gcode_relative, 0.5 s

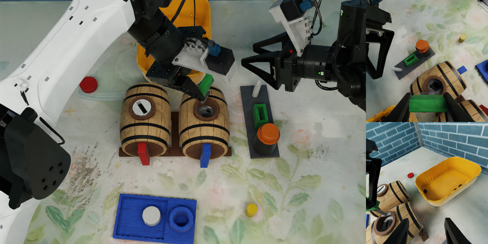R 438 -123 173, 40 84 -35, 83 -50 -23, 48. L 366 -31 188, -20 -60 -78, -84 51 -18, 44. Camera 11 4 730, 46 0 -89, 0 -100 0

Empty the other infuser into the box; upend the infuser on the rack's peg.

T1 G91 G1 X0.0 Y0.0 Z0.0 A0.0 B0.0 C0.0 S47.8
T2 G91 G1 X0.0 Y0.0 Z-0.6 A0.0 B0.2 C0.1 S0.0
